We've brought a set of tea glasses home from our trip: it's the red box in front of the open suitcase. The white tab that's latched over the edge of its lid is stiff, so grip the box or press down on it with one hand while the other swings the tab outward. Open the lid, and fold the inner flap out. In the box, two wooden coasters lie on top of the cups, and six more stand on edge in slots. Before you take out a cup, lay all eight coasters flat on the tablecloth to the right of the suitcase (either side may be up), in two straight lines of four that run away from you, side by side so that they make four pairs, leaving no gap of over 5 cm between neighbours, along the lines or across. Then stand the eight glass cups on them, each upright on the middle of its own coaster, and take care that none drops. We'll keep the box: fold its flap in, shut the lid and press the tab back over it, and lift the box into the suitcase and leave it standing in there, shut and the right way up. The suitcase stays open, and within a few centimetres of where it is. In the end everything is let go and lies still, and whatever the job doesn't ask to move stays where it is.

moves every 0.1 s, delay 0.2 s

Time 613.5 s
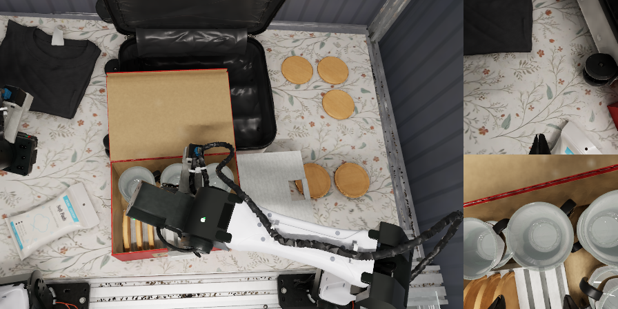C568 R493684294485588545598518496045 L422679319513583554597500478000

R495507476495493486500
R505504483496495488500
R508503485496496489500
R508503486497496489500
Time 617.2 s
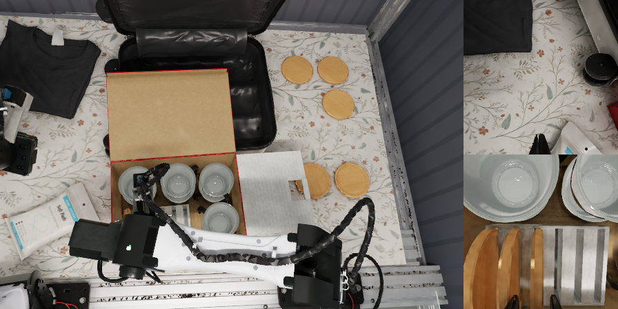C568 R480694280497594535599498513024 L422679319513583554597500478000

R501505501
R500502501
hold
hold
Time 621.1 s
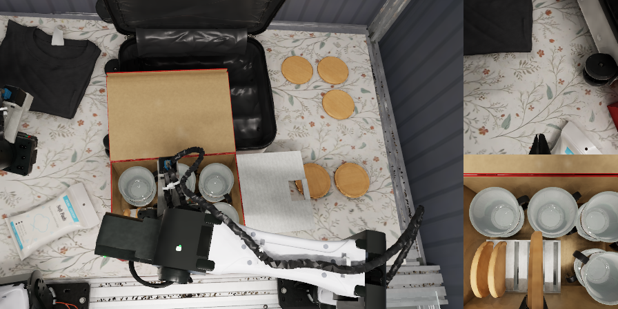C568 R493672286492587548599502512007 L422679319513583554597500478000

R530492532506512514494
R528493532506512515494
R528494531506511515494
R527494531505511515494
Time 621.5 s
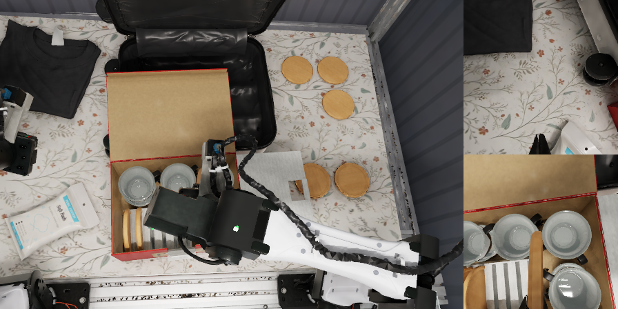C568 R507669294491584553599512499007 L422679319513583554597500478000

R526493531505510515494
R525494530505510515494
R523495528504509516494
R522495528504508516494
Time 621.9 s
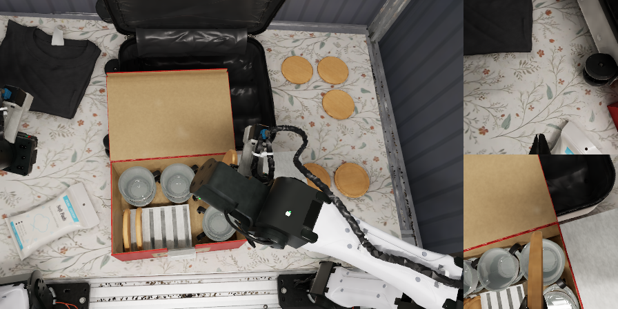C568 R520667304489580559596524485007 L422679319513583554597500478000

R522494529504507517494
R521494529504507517494
R520494529504507517494
R519494530505506517494
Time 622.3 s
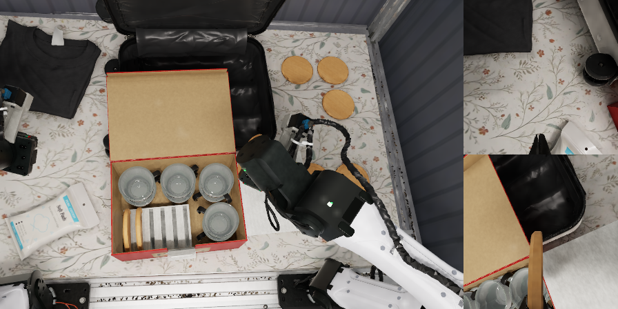C568 R533665312488576563589537473007 L422679319513583554597500478000

R518496532505506518494
R518497533506506519494
R517498535508507520494
R516499537509507521494
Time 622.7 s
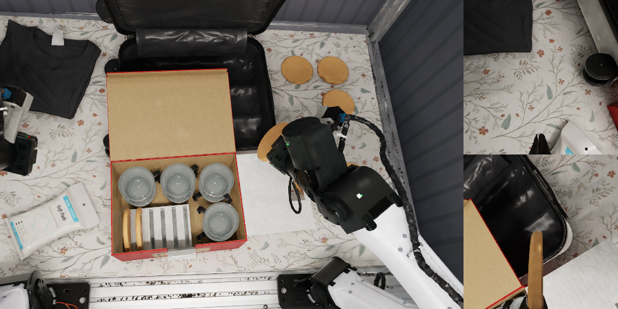C568 R545666320488574566578548461007 L422679319513583554597500478000

R515500538510507520494
R514500540511507520494
R513502542512506518494
R513506543512506517494
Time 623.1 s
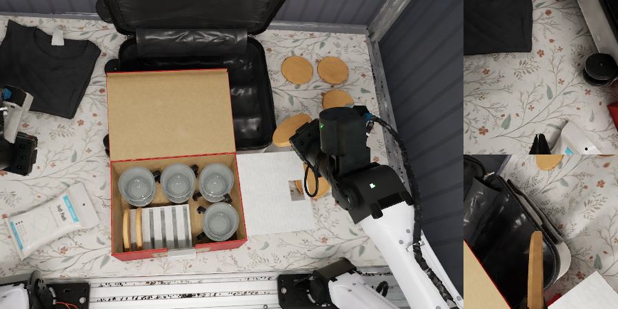C568 R556669328488570570564559451007 L422679319513583554597500478000

R512510544512507517494
R512510544513507517494
R511510544514508516494
R511511544515509516494
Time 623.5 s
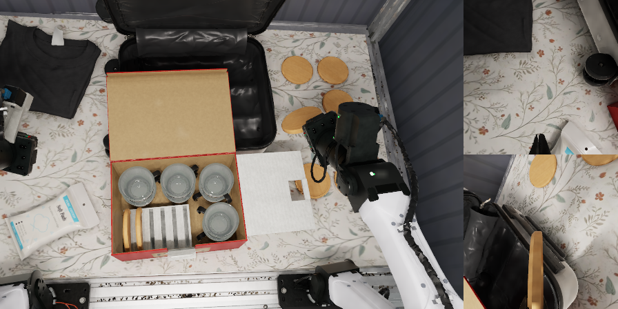C568 R563676337488567573550568446007 L422679319513583554597500478000

R510512544516509515494
R511512544516509515494
R512511544516510515494
R513509544517510515494
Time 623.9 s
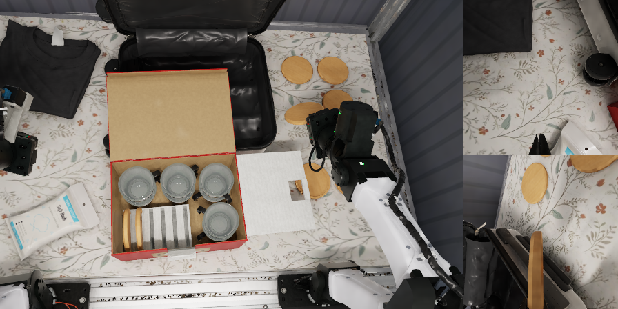C568 R568687346490563577534574443007 L422679319513583554597500478000

R514510543517510515494
R514511541517510514494
R514511540517510514494
R512509536517510512494
